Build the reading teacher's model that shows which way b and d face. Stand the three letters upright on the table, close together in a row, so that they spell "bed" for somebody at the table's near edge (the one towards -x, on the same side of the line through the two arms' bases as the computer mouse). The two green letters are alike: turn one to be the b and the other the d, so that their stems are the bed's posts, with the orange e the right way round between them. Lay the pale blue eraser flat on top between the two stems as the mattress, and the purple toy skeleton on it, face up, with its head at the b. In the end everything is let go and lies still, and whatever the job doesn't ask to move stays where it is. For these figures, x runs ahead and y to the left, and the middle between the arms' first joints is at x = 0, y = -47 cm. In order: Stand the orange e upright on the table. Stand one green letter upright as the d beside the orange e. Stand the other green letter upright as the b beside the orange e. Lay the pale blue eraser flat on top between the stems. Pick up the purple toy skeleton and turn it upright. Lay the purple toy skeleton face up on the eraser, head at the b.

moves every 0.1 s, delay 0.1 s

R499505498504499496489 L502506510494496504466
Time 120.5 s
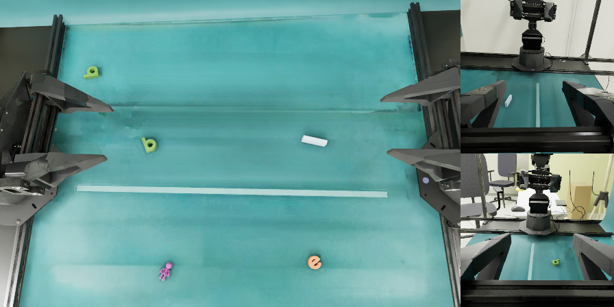C574 R550593286400492500500498600056 L464598286600496498498493400057

R498510495509499493489 L505512520488492508466
R498512493511498491494 L506515527483489509479
R498510491511497491500 L506512528482489509500
R497509490511496491500 L504509528482489507500
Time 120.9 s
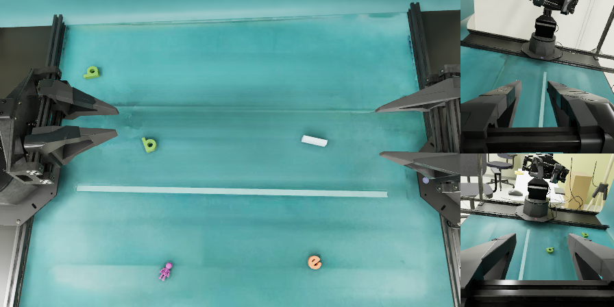C574 R550598285400502499498487599046 L465603292600506508509480402024

R496507490511496491500 L503509528482488507500
R496509490512496490500 L501509527483488506500
R496510489512495490500 L500509527482488506500
R495510489512495490500 L498509526482488505500
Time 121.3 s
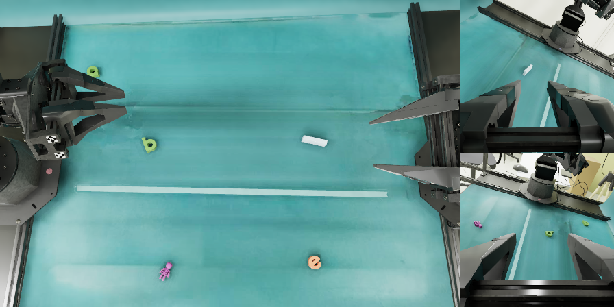C574 R550604282401515495491473596046 L465609302596519520526461412024

R495510489512494490500 L497509526482487504500
R495510489511493490500 L496510525482487504500
R496510490511493490500 L495509525482487503500
R495509490510492490500 L494508524482487502500
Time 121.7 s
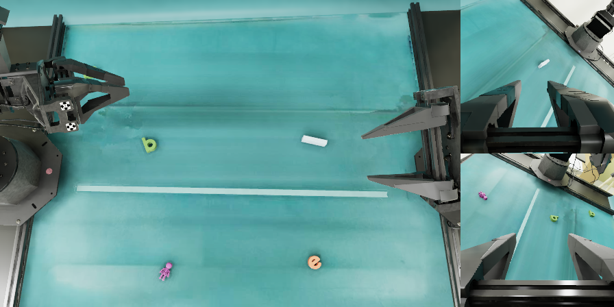C574 R549609279405529492480460590046 L463614311590531530543445429024

R495510489509492489500 L493509524482487502500
R495511488507492489500 L492509523482486501500
R496510488508491489500 L491509523483486501500
R496510487508490489500 L491508521483486501500
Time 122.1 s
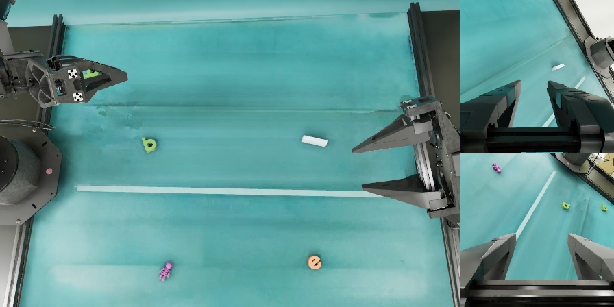C574 R548615276411544488465452581046 L460620319583542537555433451024

R496510487507490489500 L490509521483486501500
R495511487507489489500 L489509520484486500500
R495511488507489489500 L488509520484485500500
R495511488506489489500 L488509519484485499500
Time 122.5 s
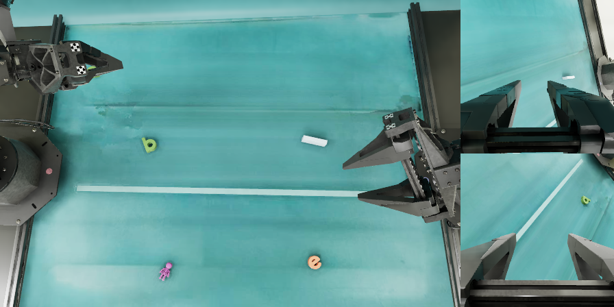C574 R548621272421559483448450569046 L455625326575552541563426478024

R496511488506488489500 L487510518484486499500
R496511488505487488500 L486510518484485499500
R495511488505487488500 L486510517484485499500
R495511488504488489500 L486510516484485499500
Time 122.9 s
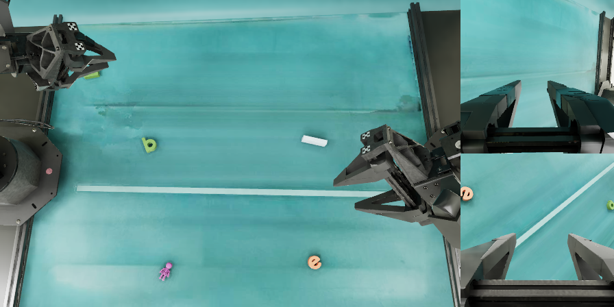C574 R547628268435572478430453554046 L449631332567561543565424506024

R495512489503487489500 L486511515484485498500
R495512488502486489500 L486511515485485498500
R495512489501486488500 L485511514484484498500
R495511489500486489500 L486511513484484498500
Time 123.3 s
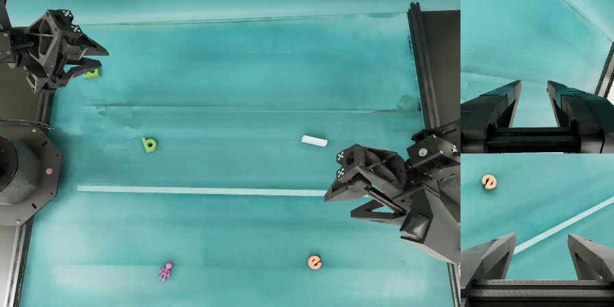C574 R547634265452583472415463537046 L443637337559569542561428534024

R495512489500485489500 L485511512485485498500
R495512489498485490500 L485511512485485497500
R495512488497485490500 L485511512485484497500
R495511488496485490500 L485512511485484496500
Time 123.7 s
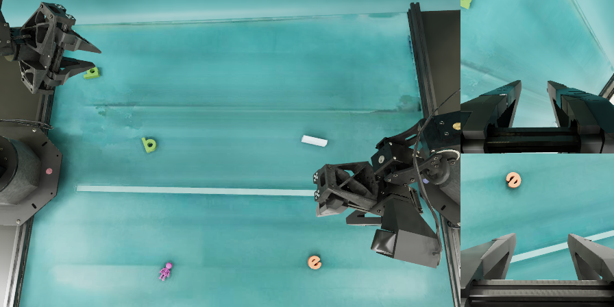C574 R546641261471589465405476518046 L437643340552577538550437559024

R496511488495484490500 L485511510485485496500
R496511489494484490500 L485512509484484496500
R496511488492484490500 L485512508484484496500
R495512488491484491500 L485512508485484496500
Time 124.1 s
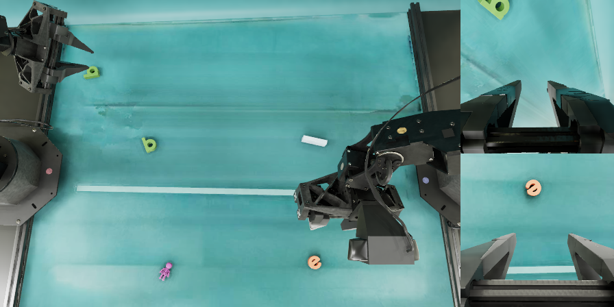C574 R546648258492590457400491498046 L431649343548582532534450579024

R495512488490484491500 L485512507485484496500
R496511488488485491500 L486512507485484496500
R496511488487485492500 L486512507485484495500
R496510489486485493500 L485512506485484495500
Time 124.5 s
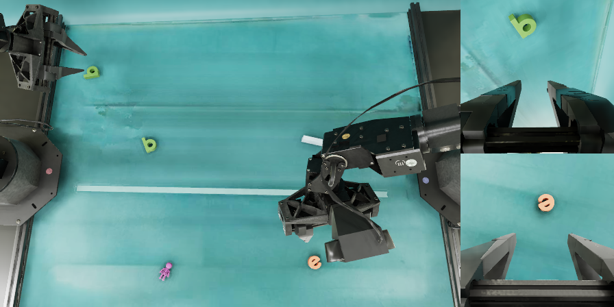C574 R545655254513585448402502478046 L425655344545586524515466593024

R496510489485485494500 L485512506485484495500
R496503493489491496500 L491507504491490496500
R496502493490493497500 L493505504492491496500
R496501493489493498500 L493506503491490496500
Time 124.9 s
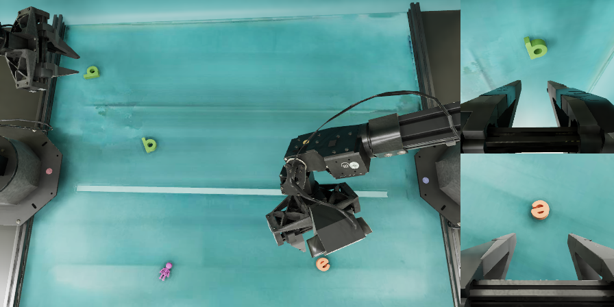C574 R545661252529575441408506462046 L420659345545587518498481598024

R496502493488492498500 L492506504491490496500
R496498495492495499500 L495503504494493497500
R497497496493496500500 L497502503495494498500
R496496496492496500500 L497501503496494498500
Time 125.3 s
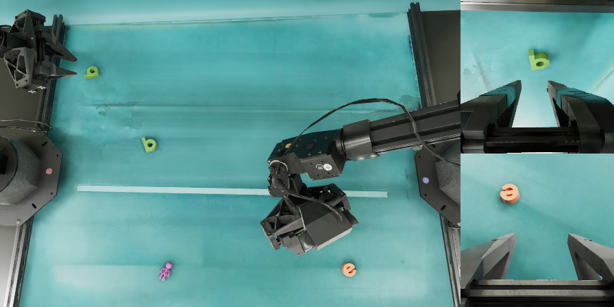C574 R544664250537568436411505454046 L417662346546588514488490599024

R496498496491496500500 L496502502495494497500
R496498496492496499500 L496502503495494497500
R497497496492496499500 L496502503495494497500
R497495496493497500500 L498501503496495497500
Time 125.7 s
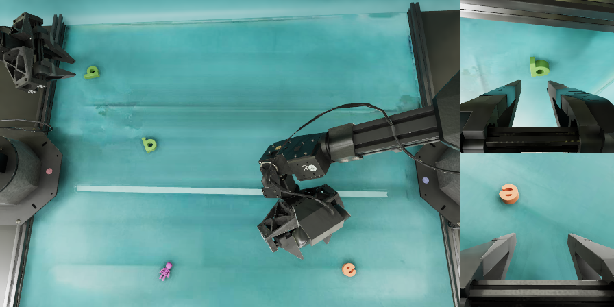C574 R544666249542561433414503449046 L415664346547587511482497598024

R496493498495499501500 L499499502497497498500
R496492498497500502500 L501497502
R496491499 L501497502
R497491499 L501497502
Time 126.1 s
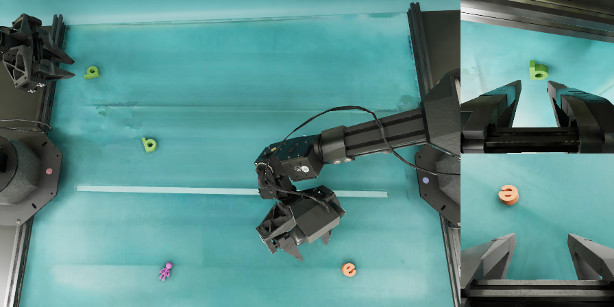C574 R544667249544558432415502447046 L415665346548587510479500598024

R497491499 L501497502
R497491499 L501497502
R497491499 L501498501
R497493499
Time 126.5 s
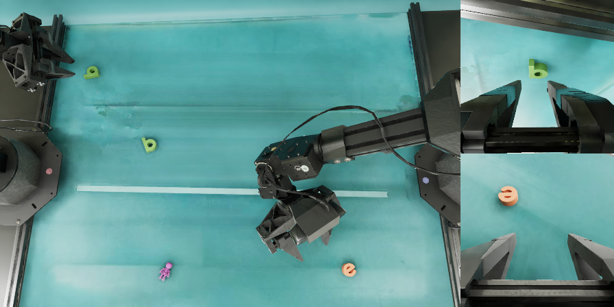C574 R544666248544558431415501447046 L415665346549587510479501598024

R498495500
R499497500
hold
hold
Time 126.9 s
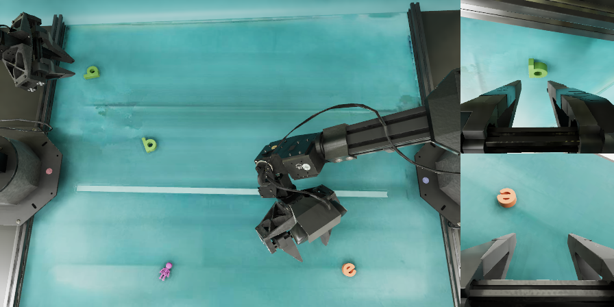C574 R543665248543558431415500447046 L415665346549587510479501598024

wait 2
R510500497 L502504498
R519500493 L504508496
R525503492 L506511495
R528505491500501499500 L507514491498503500500
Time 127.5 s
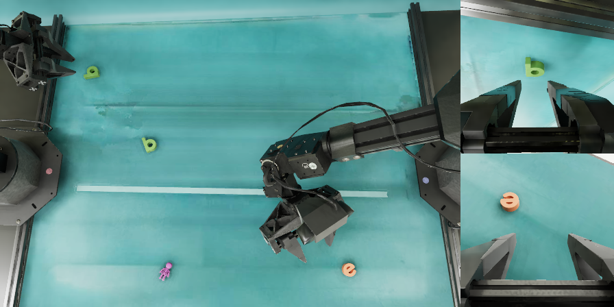C574 R546664248542558430415499448046 L415665347549586512477499597024

R529507490 L507515491498503500500
R529507491 L506514492
R529507491501501499500 L505514492
R528507491 L503514492
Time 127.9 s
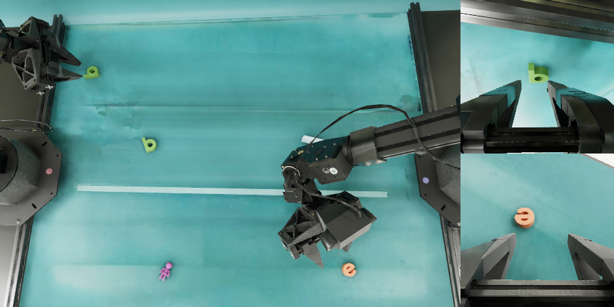C574 R554665245540558429414498449046 L417668347549586511479499598024

R521506493 L502511492
R516510494500500497500 L501511493
R513513493500500497500 L502511493
R511513494501500496500 L502510493
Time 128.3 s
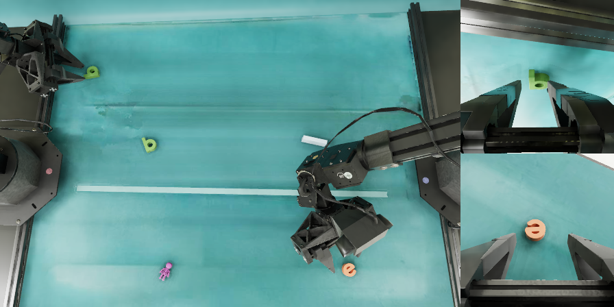C574 R559667243539559429413497451046 L418671347549586511479499598024

R512514494501499496500 L502509493
R512513494501499497500 L502509494
R512513494501499497500 L503509494
R511511495501499497500 L503507493
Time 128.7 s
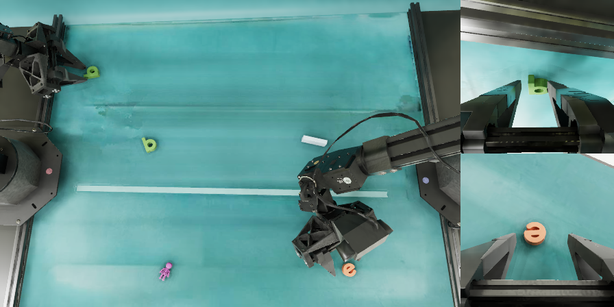C574 R560669241538559429413498451046 L418672347549586511479500598024

R510511495500499497500 L503506494
R509512495500499497500 L504505495
R510513494501499497500 L504505496500501501500
R509511496501499497500 L503504496
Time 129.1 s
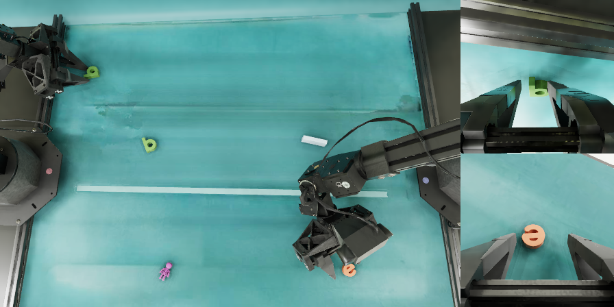C574 R560671240538559429413497451046 L419673347549586511479500598024

R510509497501499497500 L502503496
R509507499501499497500 L501503494
R509507499501499497500 L501503493
R509507499500499497500 L501503493
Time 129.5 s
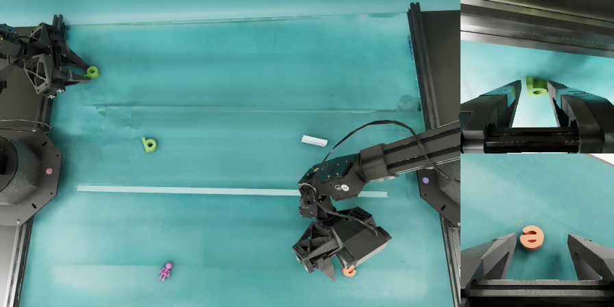C574 R560671239538559429413497451046 L419673348549587512478499598024

R509507499500499497500 L501504494
R507505500 L500503495
R505503500 L500502496
R502501500 L500502497
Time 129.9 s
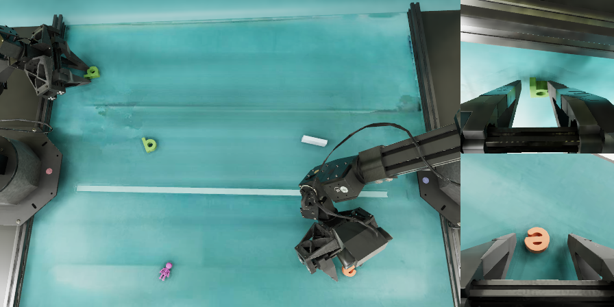C574 R562673239540558429413499450046 L420674346549587511479499598024

L500501498
hold
hold
hold
R500500500500500500470
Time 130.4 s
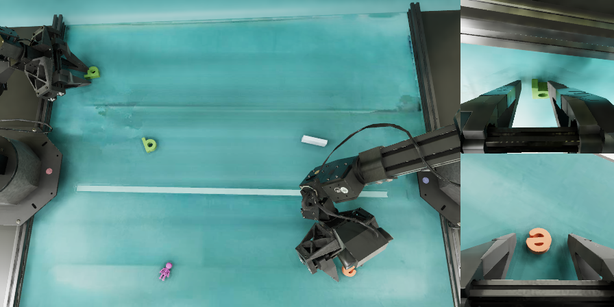C574 R562673239540558429413499450046 L420674346549587511479499598024

R500500500500500500470
R500500500500500500483
R500500500500500500494
R500500500500500500494
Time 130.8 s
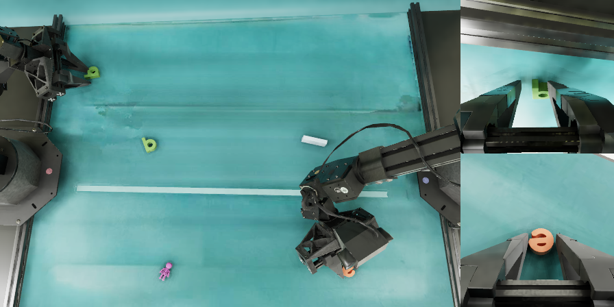C574 R562673239540558429413499450022 L420674346549587511480499598024

R500500500500500500494
R500500500500500500504
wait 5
R500486500
R499472500500500501500
R489473506507502504500
R480482513514504505500
R472490518518505507500
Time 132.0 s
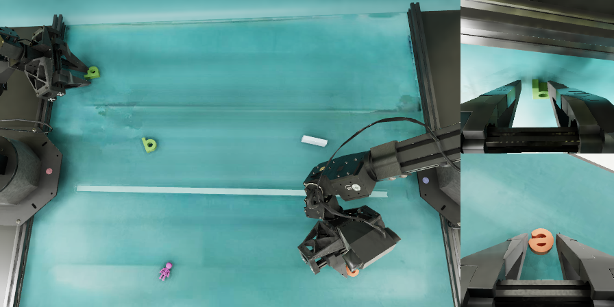C574 R561667240540561432413502451022 L420674346549587511480499598024

R466492520519505508500
R464493521519505509500
R462492522520505509500
R460492523520505509500
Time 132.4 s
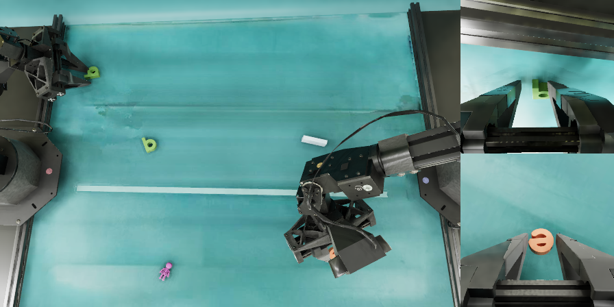C574 R553666247532578446410509458022 L420674346549587511480499598024

R458492524520505509500
R457493524520505509500
R457494525520505509500
R469496516512503507500
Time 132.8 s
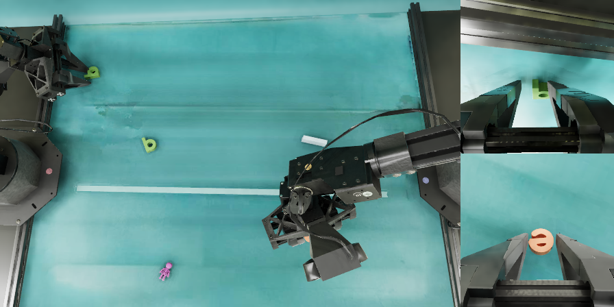C574 R541665256524591466406512467022 L420674346549587511480499598024

R469497516512503507500
R464497520516504507500
R470496516512503506500
R469496516513503507500
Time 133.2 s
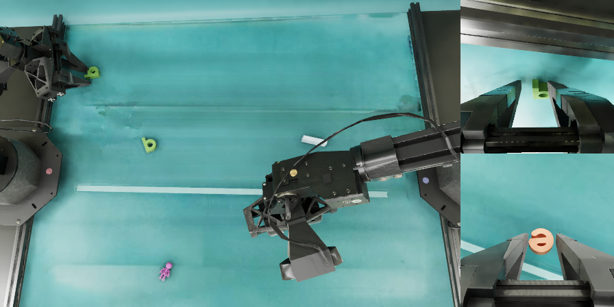C574 R532665263518597481405513473022 L420674346549587511480499598024

R465497520516504507500
R470496515512503506500
R468496517513503507500
R463496521516505508500
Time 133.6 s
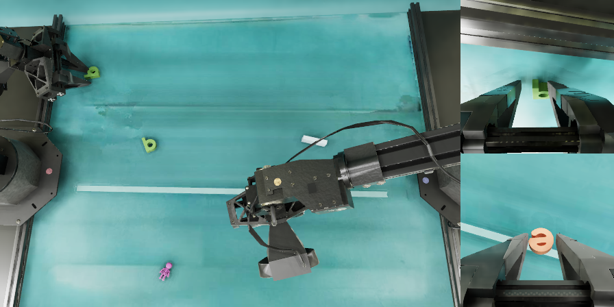C574 R524666269514599497403513479022 L420674346549587511480499598024

R469496516512503507500
R468496517513503507500
R463496520516504507500
R470495515513503507500
